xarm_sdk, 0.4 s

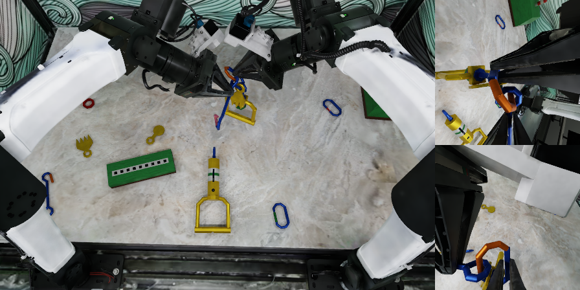R 389 -47 230, 15 76 -63, 99 -16 3, 6. L 336 -20 231, -4 -80 -60, -29 -57 77, 6. Camera -2 -18 698, 42 3 -91, 2 -100 -2
right.set_servo_cartesian([388.9, -47.1, 229.6, 176.9, -50.7, 83.0])
right.set_gripper_position(52)
left.set_servo_cartesian([336.3, -20.1, 231.1, 128.0, -12.0, -11.8])
left.set_gripper_position(53)

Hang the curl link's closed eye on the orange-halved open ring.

right.set_servo_cartesian([378.1, -48.9, 212.5, 185.9, -50.1, 78.6])
right.set_gripper_position(0)
left.set_servo_cartesian([329.6, -14.5, 224.5, 130.3, -8.8, -10.3])
left.set_gripper_position(0)
